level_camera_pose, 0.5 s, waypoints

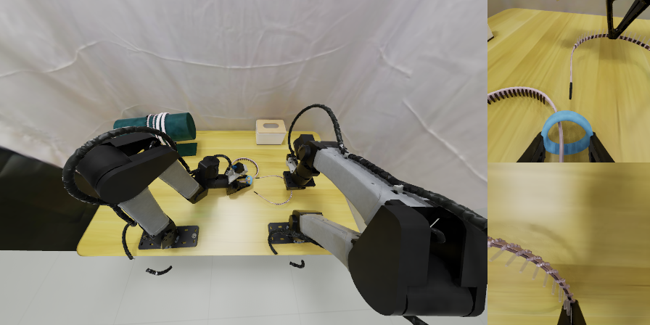R 202 521 223, 0 100 2, 100 0 6, 3. L 17 540 262, 90 38 21, 23 -1 -97, 40. Camera 569, 1 83 55, 100 -1 0
R550630306500600502600500506003 L504635316590538521523499403040

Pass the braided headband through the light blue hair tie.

R547634304501600500600499506000 L504635316590538521523499403000
